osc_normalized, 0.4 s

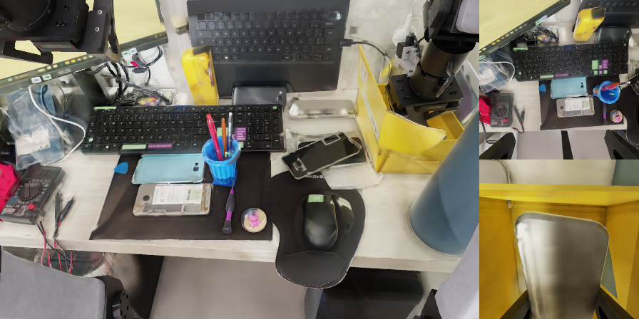R 420 -261 77, 23 -5 -97, 12 -99 8, 58. L 278 252 303, 47 -1 -88, 0 -100 2, 92. Camera -80 1 530, 64 10 -77, 9 -99 -5

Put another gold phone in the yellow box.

[0.004, 0.002, -0.060, 0.002, 0.024, -0.001, -0.04, 0.000, 0.000, 0.000, 0.000, 0.000, 0.000, -1.00]
